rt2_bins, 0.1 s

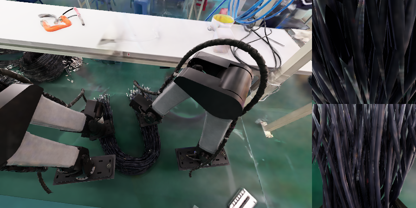R 214 -22 88, 32 8 -94, 16 -99 -3, 66. L 173 190 77, 25 -8 -97, 23 -96 13, 66. Camera -80 -1 706, 54 -10 -84, -11 -99 5

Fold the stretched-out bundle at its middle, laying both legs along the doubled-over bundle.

0 128 128 127 128 128 129 186 129 128 128 128 127 128 187
